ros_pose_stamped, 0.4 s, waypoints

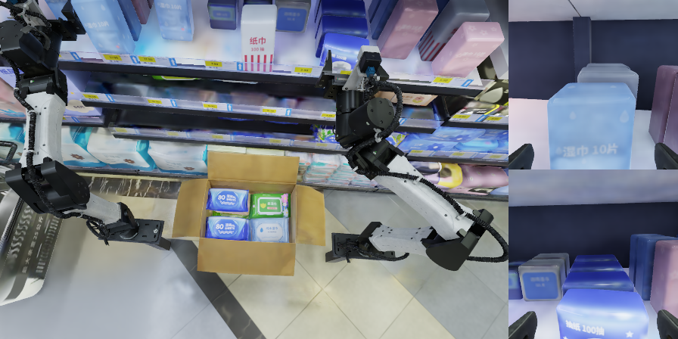R 336 -212 508, 98 -1 22, -1 -100 -2, 93. L 470 517 498, 98 8 18, 8 -100 1, 93. Camera -149 -21 966, 39 1 -92, 7 -100 2
right_pose: {position: {x: 0.3356, y: -0.2117, z: 0.5082}, orientation: {x: -0.626, y: 0.011, z: -0.779, w: 0.004}}
right_gripper: {position: 0.0930}
left_pose: {position: {x: 0.4700, y: 0.5173, z: 0.4981}, orientation: {x: -0.639, y: -0.027, z: -0.768, w: 0.027}}
left_gripper: {position: 0.0933}

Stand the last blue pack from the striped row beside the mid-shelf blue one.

right_pose: {position: {x: 0.3585, y: -0.3639, z: 0.4950}, orientation: {x: -0.640, y: -0.003, z: -0.768, w: -0.003}}
right_gripper: {position: 0.0940}
left_pose: {position: {x: 0.4700, y: 0.5175, z: 0.4981}, orientation: {x: -0.640, y: -0.028, z: -0.767, w: 0.026}}
left_gripper: {position: 0.0940}
